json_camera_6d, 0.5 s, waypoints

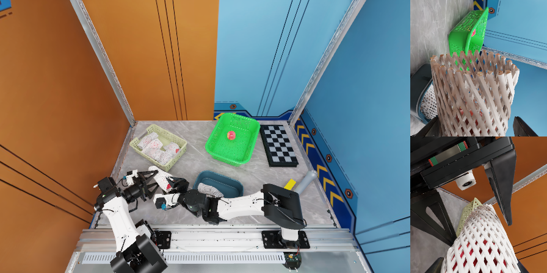R -165 203 720, -79 -39 47, 30 -92 -26, 59. L -211 183 738, 71 -39 59, 0 -84 -55, 69. Camera 879, 0 -65 -76
{"right": {"position": [-0.165, 0.203, 0.720], "rotation": [-0.537, 0.069, -0.841, 0.296, -0.918, -0.264], "gripper": 0.059}, "left": {"position": [-0.211, 0.183, 0.738], "rotation": [-0.709, -0.386, 0.590, -0.001, -0.836, -0.548], "gripper": 0.069}}

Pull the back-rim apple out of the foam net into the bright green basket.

{"right": {"position": [-0.167, 0.209, 0.718], "rotation": [-0.525, 0.072, -0.848, 0.281, -0.926, -0.253], "gripper": 0.017}, "left": {"position": [-0.212, 0.179, 0.744], "rotation": [-0.711, -0.369, 0.598, -0.017, -0.841, -0.540], "gripper": 0.018}}
